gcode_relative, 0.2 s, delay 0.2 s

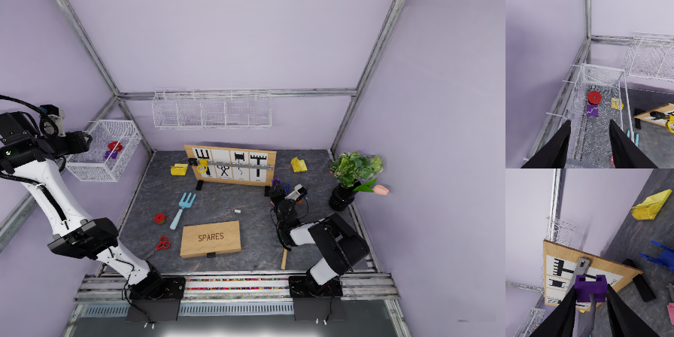R 376 -175 166, 100 7 -3, 0 -36 -93, 38. L 388 525 438, 85 15 -50, 17 -99 -1, 50. Camera -120 -66 886, 63 0 -77, -1 -100 -1

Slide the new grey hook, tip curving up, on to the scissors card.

T1 G91 G1 X7.9 Y-1.5 Z1.8 A5.5 B-0.2 C-2.5 S30.6
T2 G91 G1 X0.0 Y0.0 Z0.0 A0.0 B0.0 C0.0 S49.4
